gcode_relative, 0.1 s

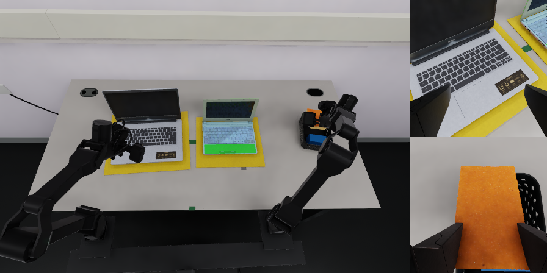R 439 -588 118, 53 -9 -84, -17 -99 0, 56. L 303 218 194, 62 -33 -71, -47 -88 1, 79. Camera -143 -39 1000, 50 -3 -86, -2 -100 2

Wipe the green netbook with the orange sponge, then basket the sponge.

T1 G91 G1 X0.0 Y-6.3 Z-13.1 A-0.1 B-0.2 C-0.2 S39.9
T2 G91 G1 X0.0 Y0.0 Z0.0 A0.0 B0.0 C0.0 S79.7
